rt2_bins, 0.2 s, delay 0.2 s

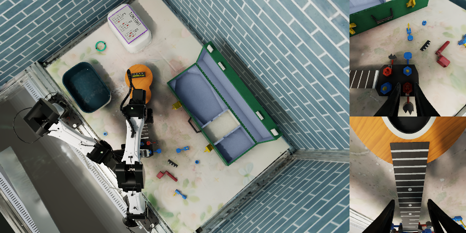R 282 24 61, 1 1 -100, 84 -55 0, 61. L 178 -102 77, 60 -37 -71, -54 -84 -2, 28. Camera 307 -181 1269, 8 10 -99, 77 -64 0

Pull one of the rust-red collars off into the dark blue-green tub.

0 128 128 128 128 128 128 89 128 128 128 128 128 128 182
